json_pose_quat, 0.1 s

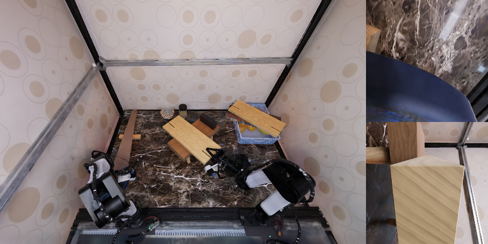R 298 -65 146, 63 78 -4, 3 2 100, 19. L 134 427 46, -15 -1 -99, -90 -42 14, 28. Camera -121 74 891, 65 0 -76, -1 -100 -1
{"right": {"position": [0.298, -0.065, 0.146], "rotation": [0.230, 0.241, 0.678, 0.656], "gripper": 0.019}, "left": {"position": [0.134, 0.427, 0.046], "rotation": [0.045, 0.840, -0.538, -0.058], "gripper": 0.028}}

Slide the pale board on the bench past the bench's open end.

{"right": {"position": [0.298, -0.066, 0.162], "rotation": [0.233, 0.237, 0.674, 0.660], "gripper": 0.000}, "left": {"position": [0.141, 0.415, 0.084], "rotation": [0.104, 0.831, -0.546, 0.000], "gripper": 0.000}}
